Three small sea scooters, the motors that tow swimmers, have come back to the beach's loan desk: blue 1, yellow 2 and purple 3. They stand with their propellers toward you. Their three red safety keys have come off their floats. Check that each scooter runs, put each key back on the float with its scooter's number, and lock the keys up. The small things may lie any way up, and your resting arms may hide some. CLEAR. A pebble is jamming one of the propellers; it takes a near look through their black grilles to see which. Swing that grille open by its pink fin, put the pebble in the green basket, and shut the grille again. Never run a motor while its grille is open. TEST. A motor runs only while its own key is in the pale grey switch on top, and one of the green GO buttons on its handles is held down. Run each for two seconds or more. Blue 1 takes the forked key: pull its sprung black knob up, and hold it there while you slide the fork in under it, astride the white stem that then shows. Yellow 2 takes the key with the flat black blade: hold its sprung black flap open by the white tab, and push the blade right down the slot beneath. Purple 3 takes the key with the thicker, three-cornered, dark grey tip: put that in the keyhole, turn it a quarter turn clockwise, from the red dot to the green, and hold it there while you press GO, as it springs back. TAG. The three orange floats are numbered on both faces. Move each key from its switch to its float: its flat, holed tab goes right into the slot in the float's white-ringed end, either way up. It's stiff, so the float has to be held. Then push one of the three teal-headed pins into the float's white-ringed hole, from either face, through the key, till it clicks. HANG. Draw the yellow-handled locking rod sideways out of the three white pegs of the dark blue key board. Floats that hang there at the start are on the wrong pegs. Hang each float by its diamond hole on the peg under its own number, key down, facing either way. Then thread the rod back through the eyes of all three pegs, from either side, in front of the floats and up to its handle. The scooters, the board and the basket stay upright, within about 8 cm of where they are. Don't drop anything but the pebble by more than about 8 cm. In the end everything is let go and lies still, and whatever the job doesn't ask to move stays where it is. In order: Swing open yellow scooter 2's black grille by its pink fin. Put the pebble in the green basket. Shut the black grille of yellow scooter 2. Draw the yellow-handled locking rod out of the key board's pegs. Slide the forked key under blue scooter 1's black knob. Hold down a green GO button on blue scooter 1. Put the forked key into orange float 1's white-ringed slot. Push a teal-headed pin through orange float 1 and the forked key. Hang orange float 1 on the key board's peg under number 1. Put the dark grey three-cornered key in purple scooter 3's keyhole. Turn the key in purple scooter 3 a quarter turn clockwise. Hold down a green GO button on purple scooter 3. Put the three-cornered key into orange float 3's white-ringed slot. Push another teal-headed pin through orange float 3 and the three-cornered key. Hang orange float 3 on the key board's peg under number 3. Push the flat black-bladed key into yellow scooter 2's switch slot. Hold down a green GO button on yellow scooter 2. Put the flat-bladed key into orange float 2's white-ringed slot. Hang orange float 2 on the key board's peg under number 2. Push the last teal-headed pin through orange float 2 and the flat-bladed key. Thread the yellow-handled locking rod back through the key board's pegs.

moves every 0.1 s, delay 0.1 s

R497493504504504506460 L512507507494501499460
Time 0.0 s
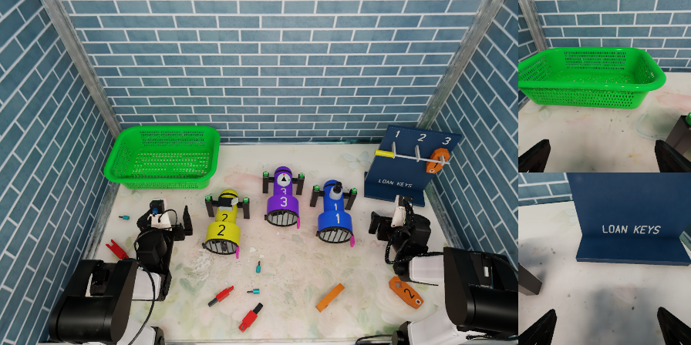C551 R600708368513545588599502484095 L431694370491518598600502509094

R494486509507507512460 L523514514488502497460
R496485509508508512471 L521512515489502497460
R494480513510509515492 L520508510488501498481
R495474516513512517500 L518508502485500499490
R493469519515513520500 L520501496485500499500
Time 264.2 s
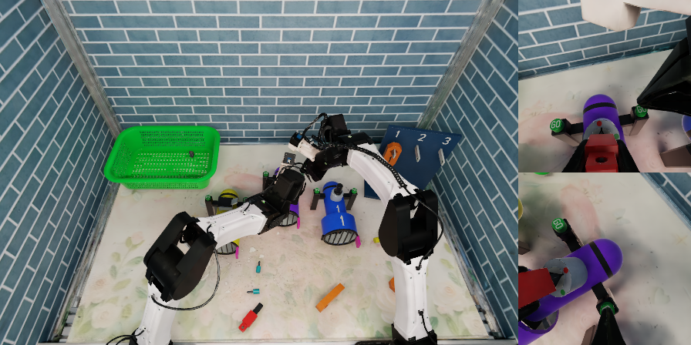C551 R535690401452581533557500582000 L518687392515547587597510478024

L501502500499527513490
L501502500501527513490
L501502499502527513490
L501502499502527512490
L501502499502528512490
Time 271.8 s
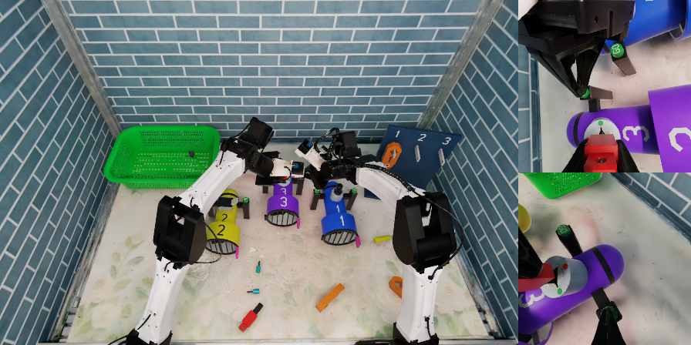C551 R535694401438566542556501583000 L518687393560576525484542411023

R506531494493502496500
R506531494493502496500
R506530494492502496500
R504524496494501497500
R503518498496501498500
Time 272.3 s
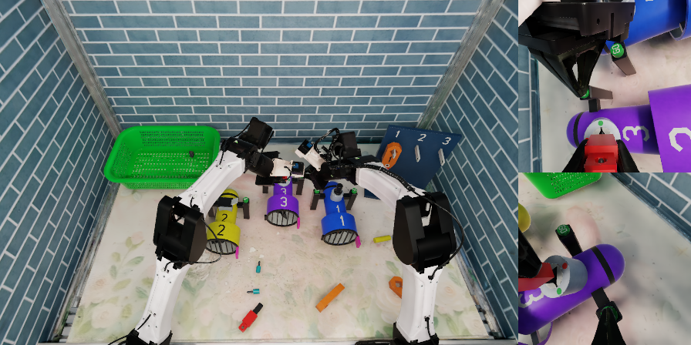C551 R535695401438566542556501583000 L518687393560576525484542411023

R502513500498500499500
R501509501499500499500
R501510501
R501510501
R501510501
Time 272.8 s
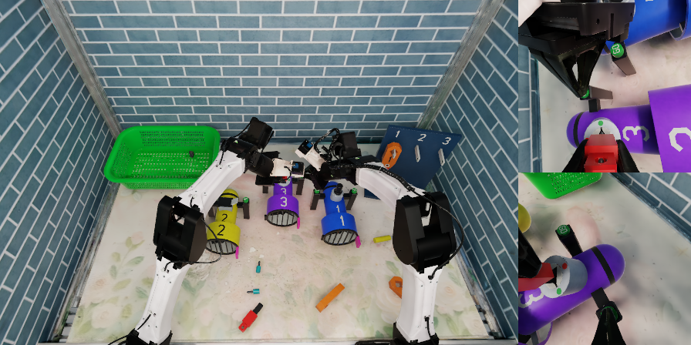C551 R535694401437566542556501583000 L518687393560576525484542411023

R501511501
R501511501
R501511501
R501510501
R501510501
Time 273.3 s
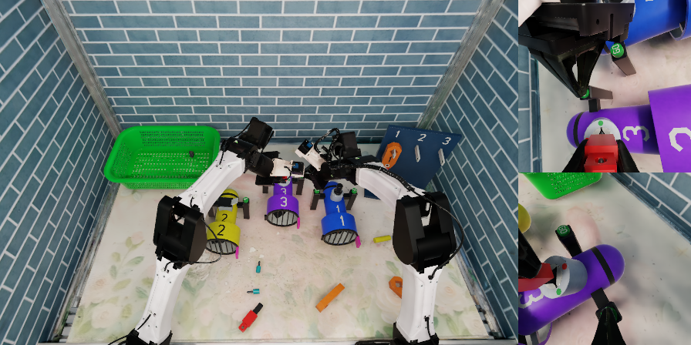C551 R535695401437566542556501583000 L518687393560576525484542411023

R501509500
R502507500
R502507499
R502507499
R502507498
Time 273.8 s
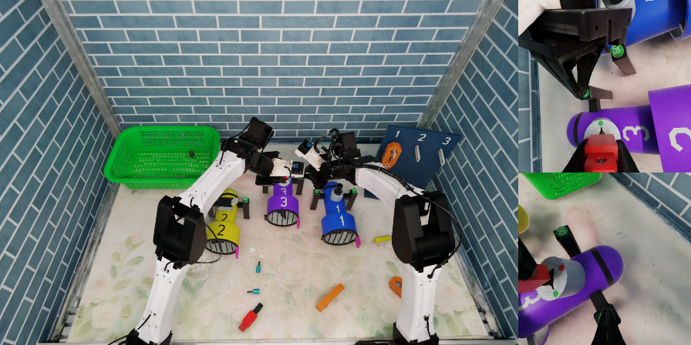C551 R535695401437565542556500583000 L518687393560576525484542411023

R502507498
R502507498
R501507498
R502506498
R501506498
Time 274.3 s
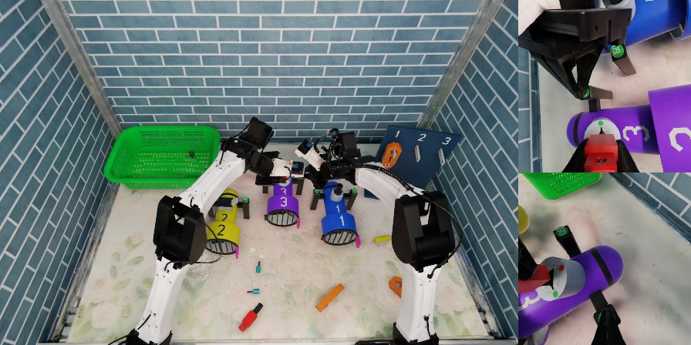C551 R535695401437565542556500583000 L518687393560576525484542411023

R501506498
R501506498
R502507498
R502507498
R501507497
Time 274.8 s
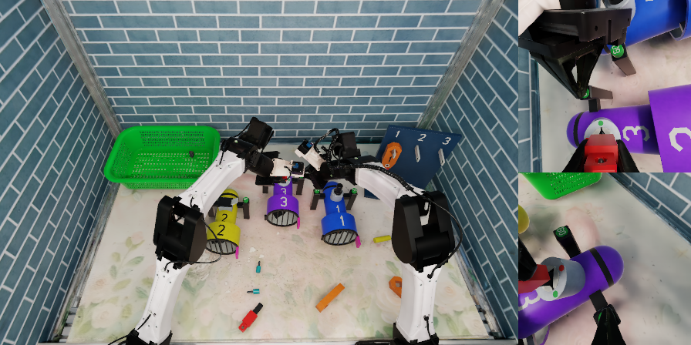C551 R535695401437565542556500583000 L518687393561576525484542411023

R501507497
R502507497
R502507498
R502507497
R502507497
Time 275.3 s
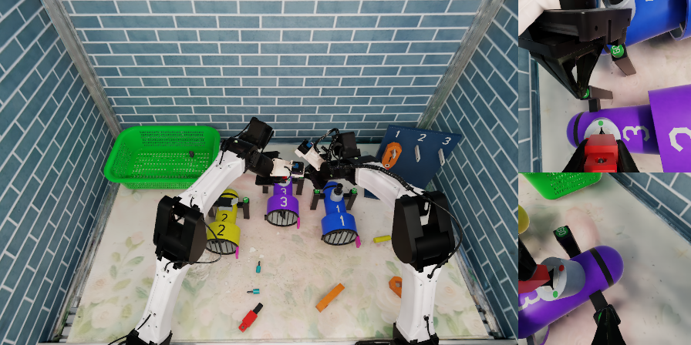C551 R535695401437565542556500583000 L518687393561576525484542411023

R501507497
R501507497
R502507497
R502507497
R501507497
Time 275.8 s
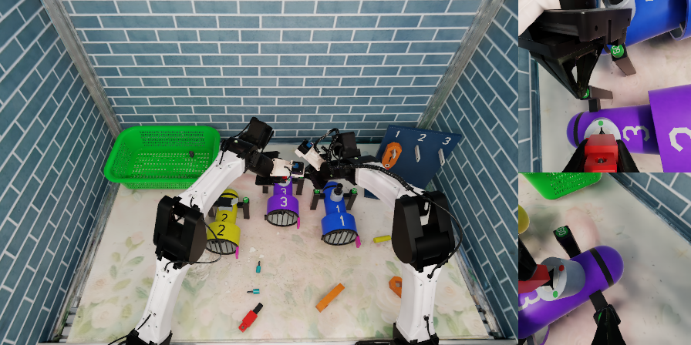C551 R535695401437565542556500583000 L518687393561576525484542411023

R502507497
R502507497
R502506497
R501506497
R501507497
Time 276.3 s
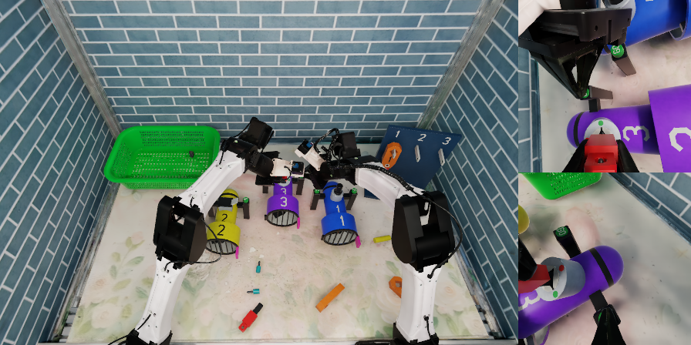C551 R535695401437565542556500583000 L518687393561576525484542411023

R502506497
R502507498
R502507497
R501506497
R501507497
R502506497
R502506498
R502507497
R502507497
R502507497
R502507497
R502507497
R502507497
R501507497
R502507497
R502507497
R502507497
R502507497
R501507497
R502507497
R502507497
R502507497
R501507497
R501506497
R501506497
R502506497
R502506497
R501506497
R501506497
R501506497
R502507497
R502506498
R501506497
R501506497
R502507497
R502506497
R502506497
R501506497
R501506497
R502506497
R501496498
R500485498499500499500
R501474500 L500502501500493496490
R502465501 L501502500500486493490
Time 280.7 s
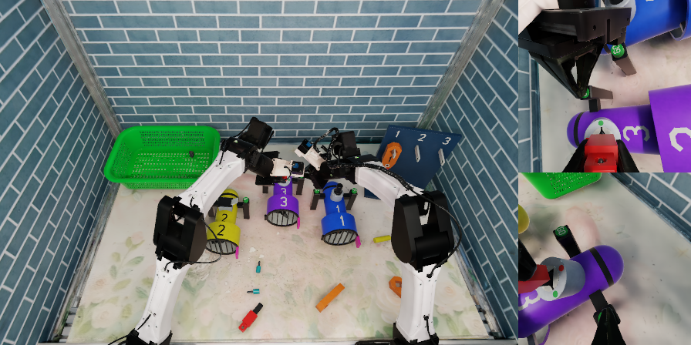C551 R535695401437566541556501583000 L518687393561575525485542411023

R508464509 L501503501500480490490
R513465517 L500502502499476490490
R511469516503499503500 L500502502499480493490
R512474515504499503500 L500502502498483495490
R508476511504498504500 L500502502498485496490
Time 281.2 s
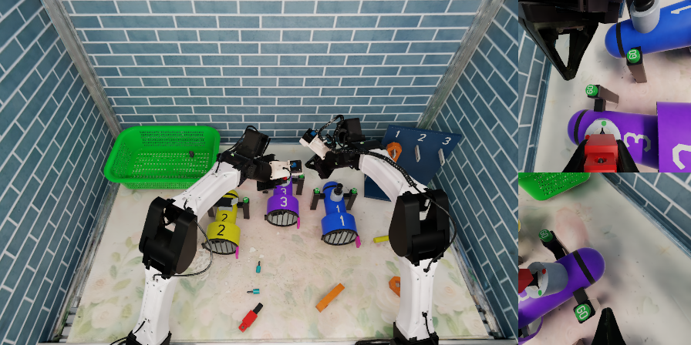C551 R540690407441570541559502581000 L517687393563568537506543410023

R506474514505497504500 L500502501499486497490
R503472514506496505500 L500502500500488497490
R502472512506496505500 L500503500500489498490
R501472509506496505500 L500503501500490498490
R500472507506496505500 L500503500500491499490
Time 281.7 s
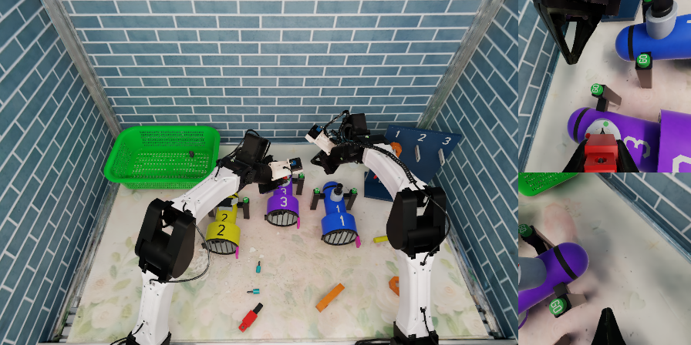C551 R545691411442571541559502581000 L517687393562565543518541411023

R498472507506496505500 L500503500500492499490
R496471505506497506500 L500503500500486496490
R495471504506497506500 L500503500500480493490
R494472502506497506500 L500503500500475491490
R493471502506497506500 L499502501499473489490
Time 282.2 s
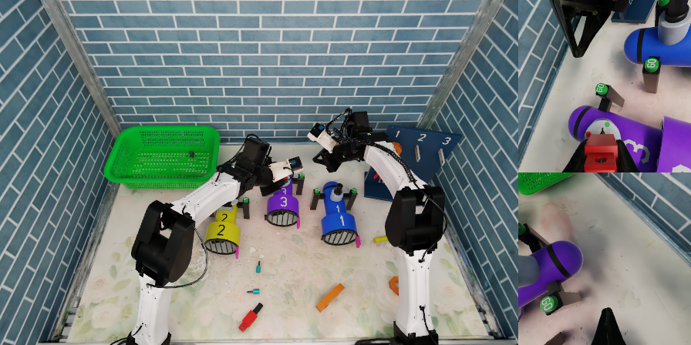C551 R546691413442571540559502581000 L518687393560562550531540414023

R494471503507497505500 L498502502498472488490
R494471503507497505500 L498502502498471487490
R495474503506498505500 L498502501498471487490
R496479502505498504500 L498502501498471487490
R498483502505499502500 L498503501498471486490
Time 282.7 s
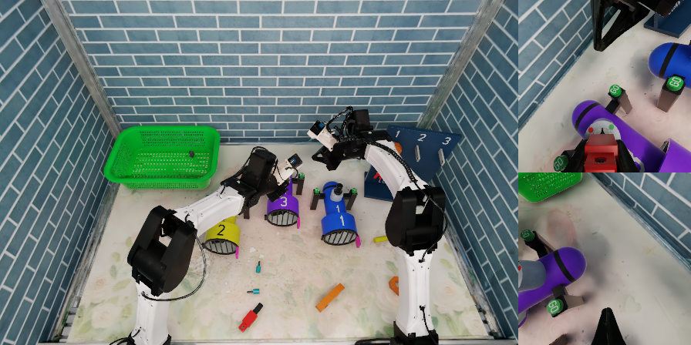C551 R545688413438568540557503582000 L518687393548555568563533429023

R499485502504500501500 L498503501498471486490
R500487501503500500500 L498503500498472486490
R500488500 L498503499498472486490
R500490500 L498503500499472485490
R500494499 L498503500499472485490
